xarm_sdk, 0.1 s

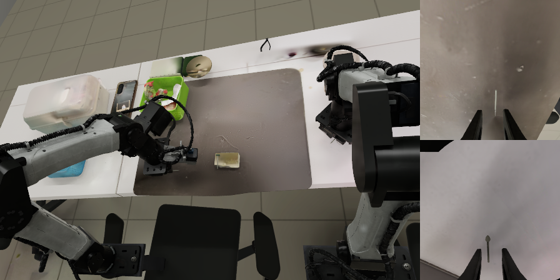R 307 -320 12, -1 0 -100, -74 -67 1, 25. L 253 147 29, 2 0 -100, -100 -1 -2, 23. Camera -27 -189 717, 44 27 -86, 4 -96 -28
right.set_servo_cartesian([307.1, -320.4, 12.1, 179.7, 0.5, -47.8])
right.set_gripper_position(224)
left.set_servo_cartesian([253.4, 146.7, 29.3, -179.1, -0.2, -89.4])
left.set_gripper_position(211)

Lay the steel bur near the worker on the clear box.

right.set_servo_cartesian([304.4, -317.5, 7.1, 179.4, 0.7, -47.1])
right.set_gripper_position(220)
left.set_servo_cartesian([249.9, 146.2, 16.7, -180.5, 0.2, -88.9])
left.set_gripper_position(218)
